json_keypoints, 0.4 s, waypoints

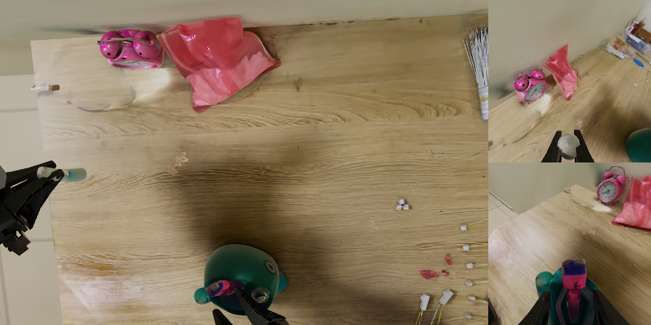R 173 113 134, 47 73 -49, 85 -52 4, 45. L 323 372 230, 70 -54 -47, -48 -84 26, 13. Camera 480 134 809, -14 2 -99, 24 -97 -5
{"right": {"points": [116.3, 25.4, 192.8, 145.0, 130.2, 132.5, 200.3, 96.4, 134.9]}, "left": {"points": [239.6, 436.9, 285.7, 315.5, 357.8, 234.0, 331.5, 385.9, 225.4]}}

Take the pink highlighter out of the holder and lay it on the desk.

{"right": {"points": [132.2, 51.8, 186.7, 163.6, 156.3, 127.5, 217.5, 122.2, 130.2]}, "left": {"points": [239.4, 436.8, 285.6, 318.6, 363.5, 232.3, 328.2, 380.3, 227.1]}}
